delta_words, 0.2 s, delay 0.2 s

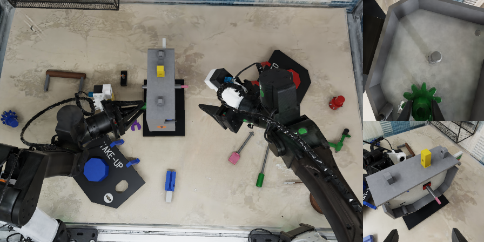R 75 748 294, -72 52 47, 53 -3 85, 57. L -105 873 314, 87 12 47, -1 -96 26, 17. Camera 1002, 1 95 30, 100 -1 0

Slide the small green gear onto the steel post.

R right 0 open 1 L right 2 up 2 away 3 tipaway 0 close 17
